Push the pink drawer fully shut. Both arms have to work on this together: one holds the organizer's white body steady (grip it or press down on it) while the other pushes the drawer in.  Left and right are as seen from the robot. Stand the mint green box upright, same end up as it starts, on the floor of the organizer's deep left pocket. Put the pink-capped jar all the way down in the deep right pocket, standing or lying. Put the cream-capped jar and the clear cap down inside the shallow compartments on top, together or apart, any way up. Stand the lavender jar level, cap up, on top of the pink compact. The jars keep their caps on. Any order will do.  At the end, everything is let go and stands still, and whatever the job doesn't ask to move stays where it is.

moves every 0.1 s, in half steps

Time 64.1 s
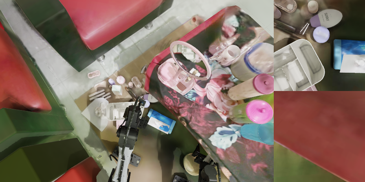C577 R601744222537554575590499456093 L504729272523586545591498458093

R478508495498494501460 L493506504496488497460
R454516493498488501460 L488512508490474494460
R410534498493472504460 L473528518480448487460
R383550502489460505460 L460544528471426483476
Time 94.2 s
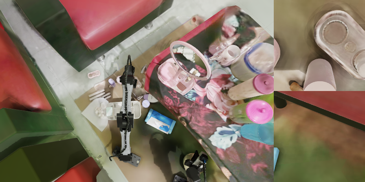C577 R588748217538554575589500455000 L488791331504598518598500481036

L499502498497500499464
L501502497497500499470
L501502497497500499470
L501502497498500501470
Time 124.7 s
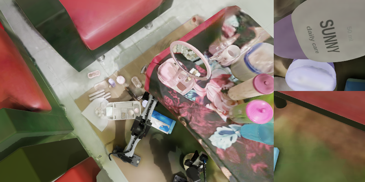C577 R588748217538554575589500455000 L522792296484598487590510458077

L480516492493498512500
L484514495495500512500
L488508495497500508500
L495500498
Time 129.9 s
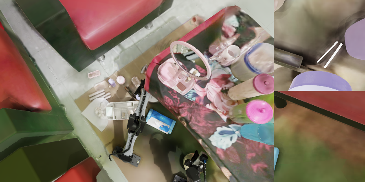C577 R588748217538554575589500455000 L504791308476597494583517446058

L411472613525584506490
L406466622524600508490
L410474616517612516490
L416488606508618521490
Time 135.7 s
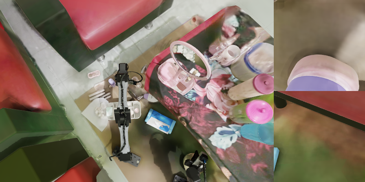C577 R588748217538554575589500455000 L467800343480595524473518405077

L499490503
L504470498
L507450492
L514422484509500500500
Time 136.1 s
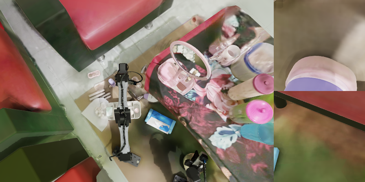C577 R588748217538554575589500455000 L467800342480595523473517405077

L519392480513500500500
L519384484518500500500
L514390497522500500500
L508428498518498500500
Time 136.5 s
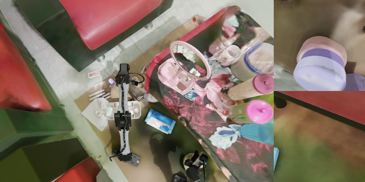C577 R588748217538554575589500455000 L470789340481594527472521406077

L504460498512498501500
L501474502507498501500
L503470505507498501500
L504466507509498500500
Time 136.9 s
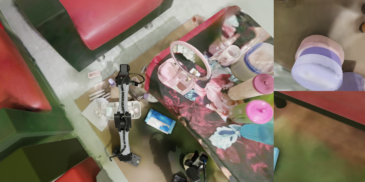C577 R588748217538554575589500455000 L470788339480594528473522406077

L504466507509500500500
L504466507509500500500
L501468506507500501500
L500474504506500499500
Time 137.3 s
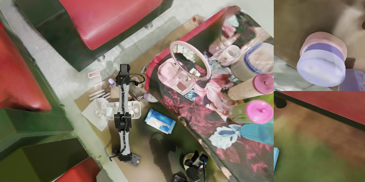C577 R588748217538554575589500455000 L470786339480593530473524407077

L500484504
L500496500
hold
L499504498
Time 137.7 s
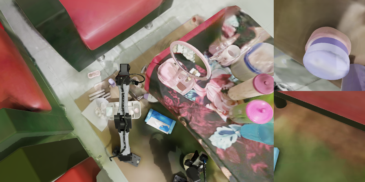C577 R588748217538554575589500455000 L470783340480593532473526407077

L499504498
L499504498
L499506498
L499506498
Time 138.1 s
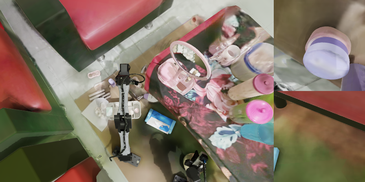C577 R588748217538554575589500455000 L470783340480593532473526407077

L499506498
L499506498
L499506498
L499506498
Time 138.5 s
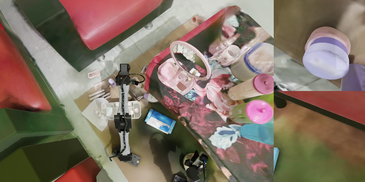C577 R588748217538554575589500455000 L470783340480593532473526407077

L499506498
L500506500
L500506500
L500504500
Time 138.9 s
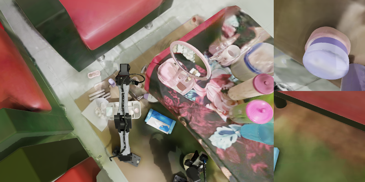C577 R588748217538554575589500455000 L470783340480593532473526407077

L500504500
L500504500
L502504499
L500504500
L500504500
done
